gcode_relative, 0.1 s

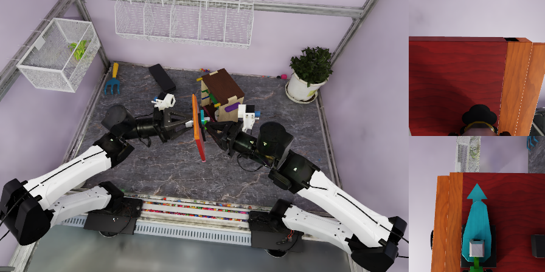R 175 -26 360, 46 88 -12, 3 -15 -99, 8. L 191 38 351, 17 -97 14, -2 14 99, 28. Camera -160 -30 888, 50 3 -87, 10 -100 2

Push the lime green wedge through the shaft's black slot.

T1 G91 G1 X0.6 Y0.5 Z0.0 A0.0 B0.0 C0.0 S0.0
T2 G91 G1 X0.0 Y0.0 Z0.0 A0.0 B0.0 C0.0 S0.0
